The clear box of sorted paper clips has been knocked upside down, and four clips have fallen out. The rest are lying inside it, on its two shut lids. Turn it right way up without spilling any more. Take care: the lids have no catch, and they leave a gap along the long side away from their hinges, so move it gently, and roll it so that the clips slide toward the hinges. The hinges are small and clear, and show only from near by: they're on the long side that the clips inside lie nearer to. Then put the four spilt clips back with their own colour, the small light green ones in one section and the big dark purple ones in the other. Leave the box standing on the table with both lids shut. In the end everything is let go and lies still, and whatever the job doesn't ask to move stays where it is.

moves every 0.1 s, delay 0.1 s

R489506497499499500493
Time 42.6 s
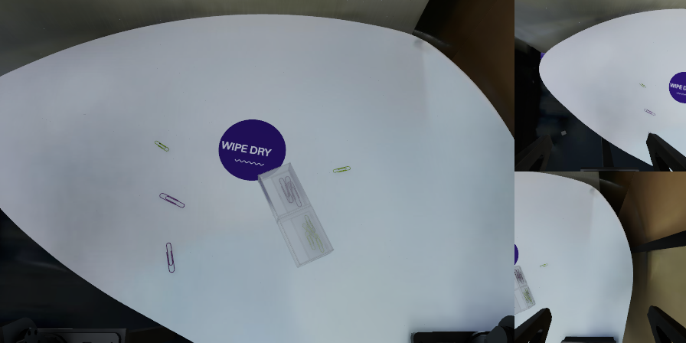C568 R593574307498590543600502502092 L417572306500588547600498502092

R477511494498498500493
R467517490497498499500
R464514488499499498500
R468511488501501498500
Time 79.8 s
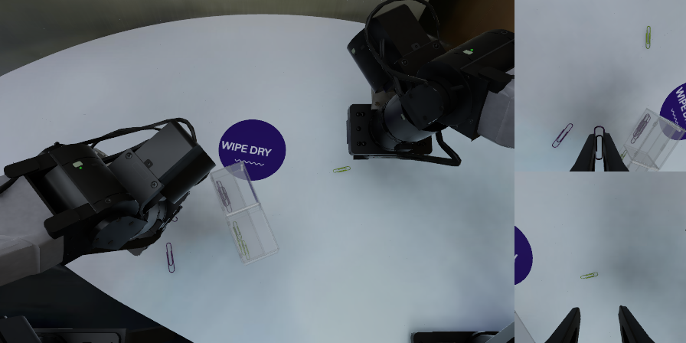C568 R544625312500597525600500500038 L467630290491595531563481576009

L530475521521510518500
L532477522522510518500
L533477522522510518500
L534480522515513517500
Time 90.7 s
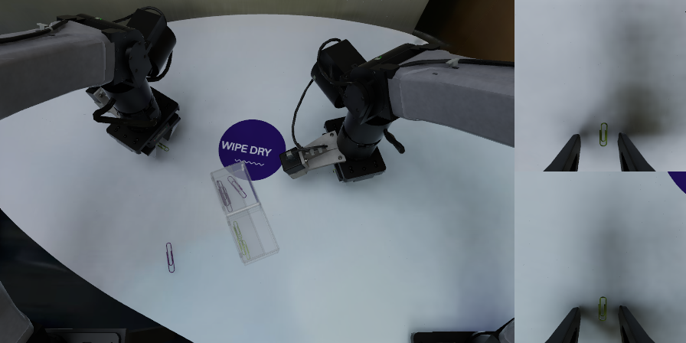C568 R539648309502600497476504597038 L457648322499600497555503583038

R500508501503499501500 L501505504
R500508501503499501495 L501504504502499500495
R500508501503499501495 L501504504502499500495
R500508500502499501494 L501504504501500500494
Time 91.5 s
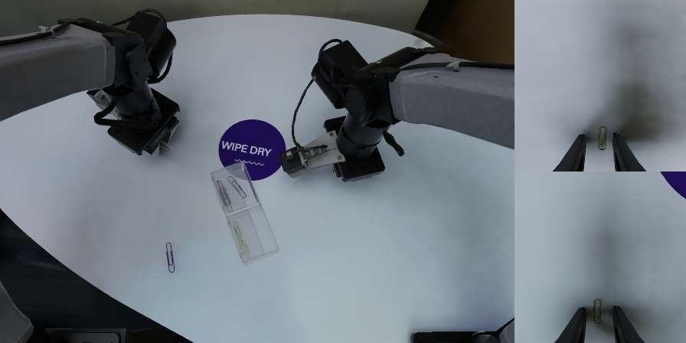C568 R539649311501600500476501597026 L458649323500600499555501583026

R501507495499499500494 L499503500500500500494
R501507494499499500494 L499503499499500501494
R502507493498500500494 L498503498499500501494
R502507492498500500494 L498503498499500501494
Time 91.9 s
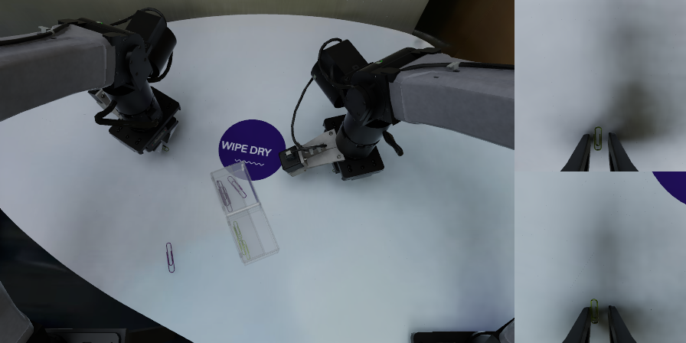C568 R538649312501600501476499597016 L458649324501600500555499583017

R502507492497500500494 L498503497498500501494
R503507491497500499495 L497503496498500502495
R503507492497500499495 L497503495498500502495
R503507491497500499495 L496503495497500502495
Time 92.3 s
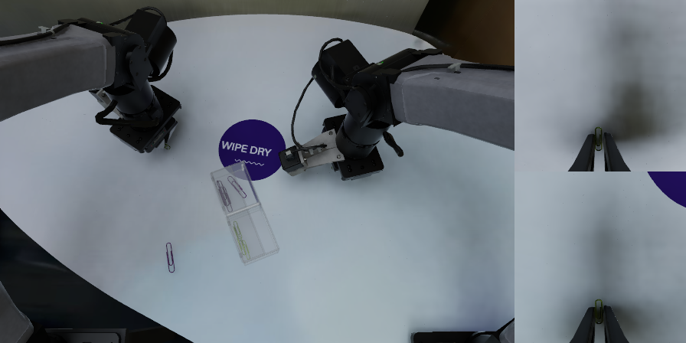C568 R538649312500600503476497597008 L459649325502600502555498583008

R503507490496500499495 L496503494497500502495
R503507490496500499495 L496503493497500502495
R503507489496500499495 L496503493497500502495
R503507489496500499495 L496503493497500502495
R503507490496500499507 L496503493497500502507
R503507490495500499500 L496503494497500502500
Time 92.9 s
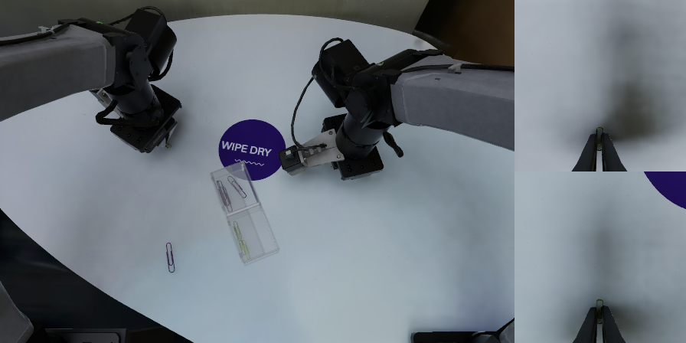C568 R538649312500600503476497597007 L459649325502600502555498583007

R503507489495500499500 L496502494497500502500
R503507490496500499500 L496502494497500502500
R503507489495500499500 L496502494497500502500
R503507490496500499500 L496503494497500502500
R503507490496500499500 L496503494497500502500
R503507490495500499500 L496502494497500502500
R503507490495500499500 L496503494497500502500
R503507490495500499500 L496503494497500502500
R503507490495500499500 L496503494497500502500
R503507490495500499500 L496503494497500502500
R503507490496500499500 L496502494497500502500
R503507490495500499500 L496490494497500502500
R503507490495500499500 L496478494497500502500
R503507490495500499500 L500463491503503504500
R503507490495500499500 L509449493512507505500
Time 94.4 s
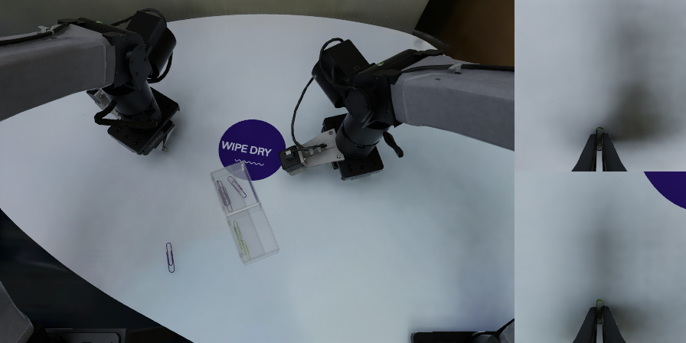C568 R538649312500600503476497597007 L456649321496600496555505584007

R503507490495500499500 L524440493521511504500
R503507490496500499500 L536434490527513504500
R503507490495500499500 L542441488527513503500
R503507490495500499500 L541451488526510503500
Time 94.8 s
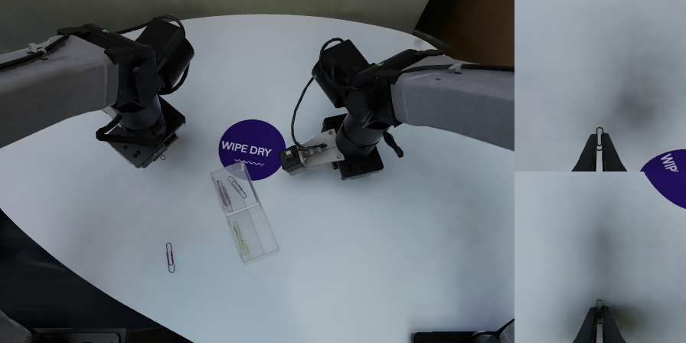C568 R538649312500600503476497597007 L462637313487598511566500575007

R503507490495500499500 L532462495522506501500
R503507490495500499500 L533465495523505500500
R503507490495500499500 L537464494525506500500
R503507490495500499500 L535464496523505498500
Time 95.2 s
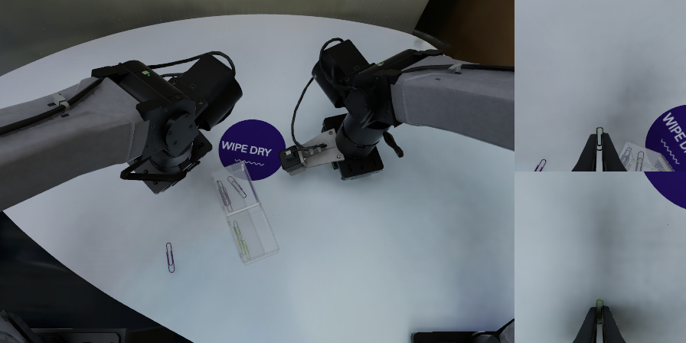C568 R538649312500600503476497597007 L468634307478595523573500569007

R503507490495500499500 L541464494524506497500
R503507490495500499500 L541465492524506497500
R503507490495500499500 L536468493522504496500
R503507490495500499500 L539470488521505497500
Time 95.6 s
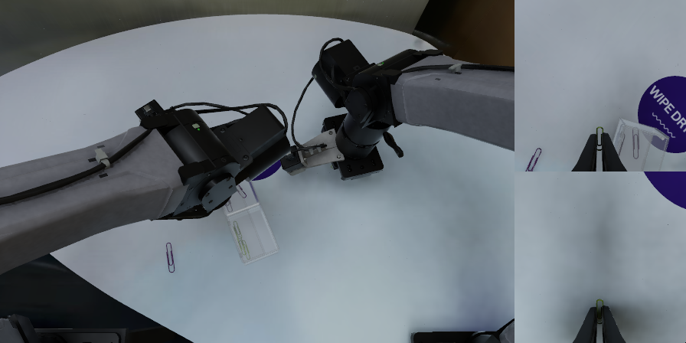C568 R538649312500600503476497597007 L479631300474587542581496559007

R503507490495500499500 L538473486521505499500
R503507490496500499500 L533476488518504500500
R503507490495500499500 L538480484512506500500
R503507490495500499500 L540479484507507499500
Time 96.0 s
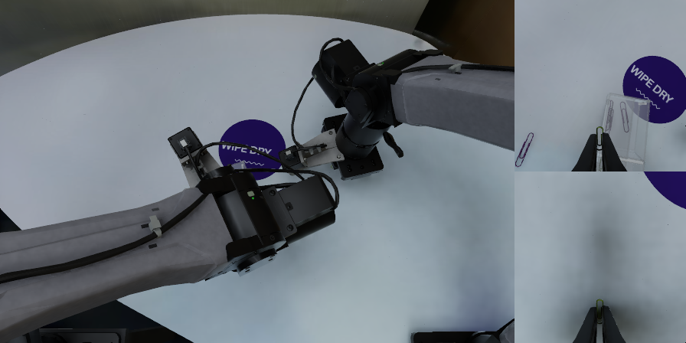C568 R538649312500600503476497597007 L487630293472578555586495551007

R503507490495500499500 L537479486504506498500
R503507490495500499500 L535483484502507498500
R503507490495500499500 L530487484501507499500
R503507490495500499500 L528489485500507498500
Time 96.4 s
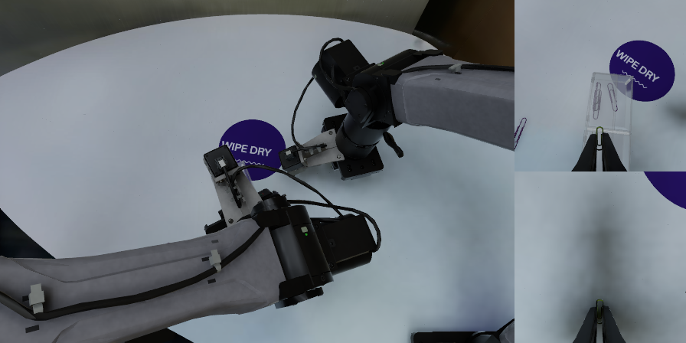C568 R538649312500600503476497597007 L495630289471576558589499546007

R503507490495500499500 L527488487500506497500
R503507490495500499500 L525487489500505496500
R503507490495500499500 L522488492500504495500
R503507490495500499500 L519490494501503495500
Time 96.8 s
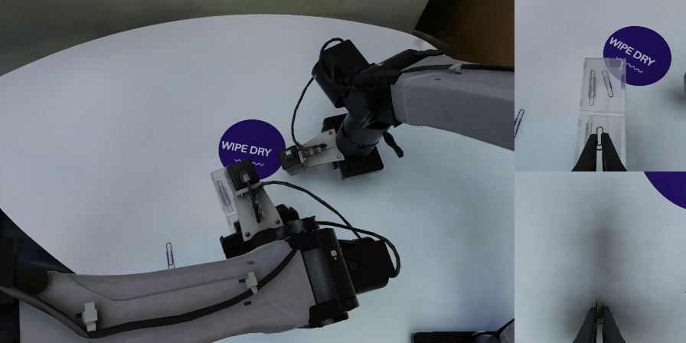C568 R538649312500600503476497597007 L499632285471576558591504540007

R503507490495500499500 L517492495500503495500
R503507490495500499500 L518492496500503495500
R503507490495500499500 L519492496500504494500
R503507490495500499500 L519492496500504493500
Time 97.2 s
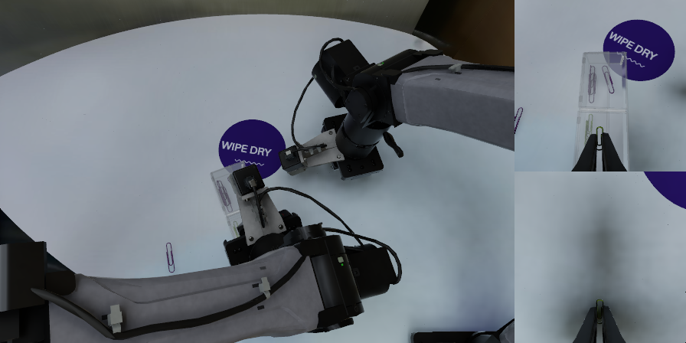C568 R538649312500600503476497597007 L499634285469575558592507540007

R503507490495500499500 L519489496501504493500
R503507490495500499500 L519489497501503492500
R503507490495500499500 L519489497501503492500
R503507489495500499500 L518489498501503492500
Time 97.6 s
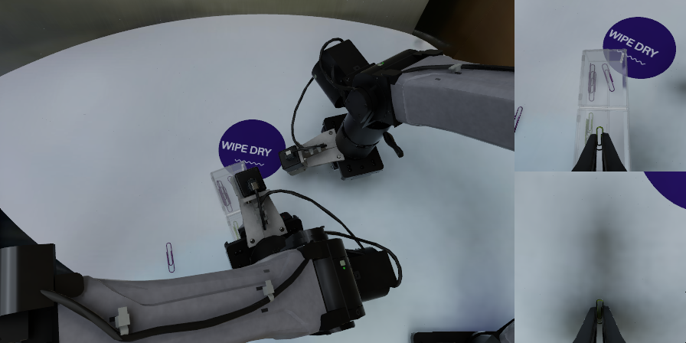C568 R538649312500600503476497597007 L499634284469575558592507539007

R503507490495500499500 L518488498501503492500
R503507490495500499500 L519488498501503492500
R503507490496500499500 L518489499501503492500
R503507490495500499500 L516489500501502493500
R503507490495500499500 L511490501500501494500
R503507490495500499500 L507492501500501496500
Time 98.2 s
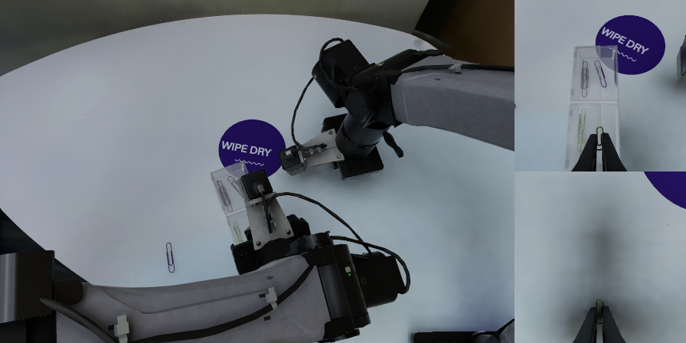C568 R538649312500600503476497597007 L503633284473576559593503537007

R503507490495500499500 L503493500
R503507490495500499500 L502494500
R503507490495500499500 L501496500
R503507490495500499500
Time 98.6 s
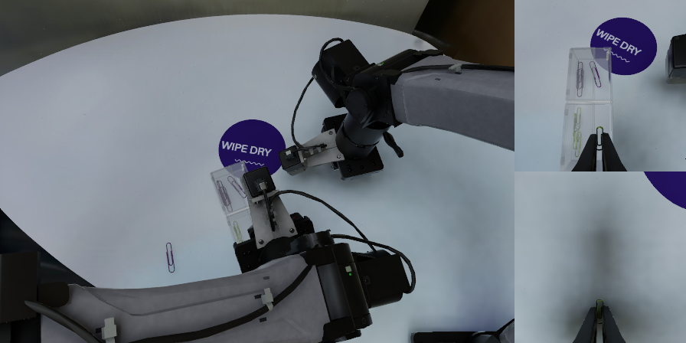C568 R538649312500600503476497597007 L504632284476576560593501536007

R503507490495500499500
R503507490495500499500
R503507490495500499500
R503494490495500499500 L500506500
R503482490495500499500 L501511500
R503482490495500499500 L501515500
R503483491496500499500 L499517500
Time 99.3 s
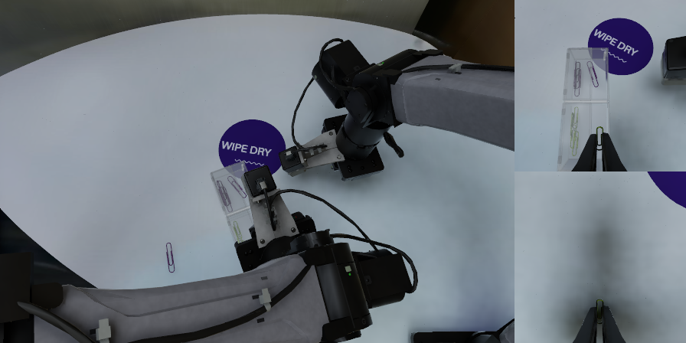C568 R539648310500600499475501597007 L505632284478577560593499536007

R501483499 L497520499
R498483504 L494522499499499504500
R498483506503500501500 L492523498498499505500
R497483507504500501500 L491524498498499506500
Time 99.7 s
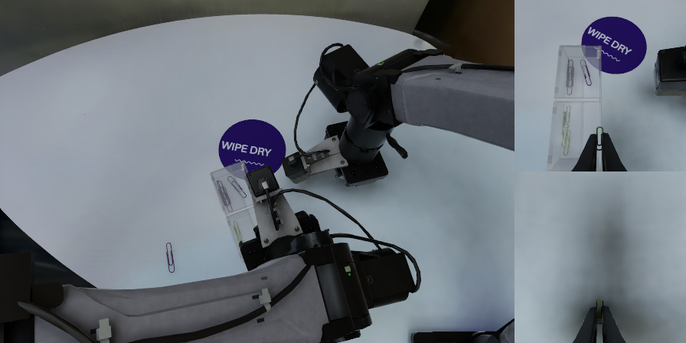C568 R540648307502600495475505597007 L507632284480577561593496536007

R497483509504500501500 L490524498498499506522
R496485509505500501500 L489523498498499506522
R498489507504500501500 L489522498498499507513
R500495503 L489521498498499507500
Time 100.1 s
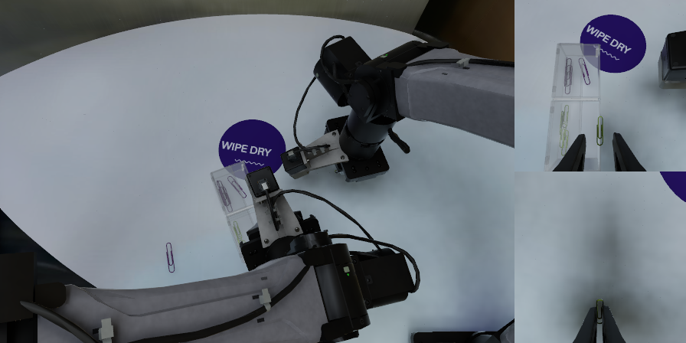C568 R538644309500600498475502597007 L507633284481577561593495536028

R501499501 L490521498498500507500
R501501501 L490521498498500507500
R500492501505507501500 L491509497499500506500
R499483501509514503500 L494492498499500503500
